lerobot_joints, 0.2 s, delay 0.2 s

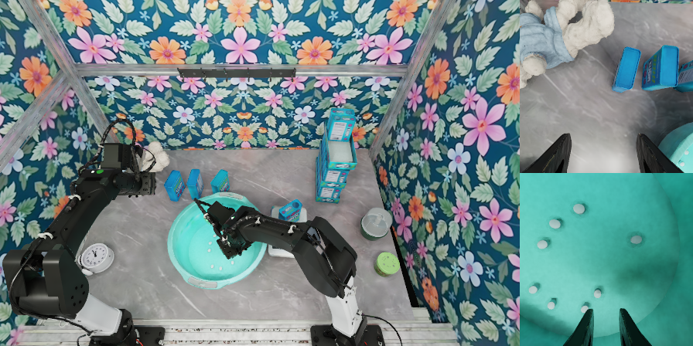R joints 53 112 81 -46 4 17, 259 16 53, 17 12 -98, 58 -81 0, 25. L joints 0 91 78 -42 0 -1, 414 306 196, 57 1 -82, 1 -100 0, 61. Camera -112 -61 905, 63 -1 -78, -1 -100 0
{"right_j1.pos": 52.9, "right_j2.pos": 112.5, "right_j3.pos": 81.2, "right_j4.pos": -46.0, "right_j5.pos": 3.8, "right_j6.pos": 16.7, "right_grip.pos": 26, "left_j1.pos": 0.2, "left_j2.pos": 90.6, "left_j3.pos": 77.7, "left_j4.pos": -42.3, "left_j5.pos": -0.2, "left_j6.pos": -0.8, "left_grip.pos": 65}

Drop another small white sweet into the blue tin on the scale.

{"right_j1.pos": 53.9, "right_j2.pos": 116.2, "right_j3.pos": 81.0, "right_j4.pos": -43.7, "right_j5.pos": 3.7, "right_j6.pos": 16.6, "right_grip.pos": 27, "left_j1.pos": 0.2, "left_j2.pos": 90.6, "left_j3.pos": 77.7, "left_j4.pos": -42.3, "left_j5.pos": -0.2, "left_j6.pos": -0.8, "left_grip.pos": 64}
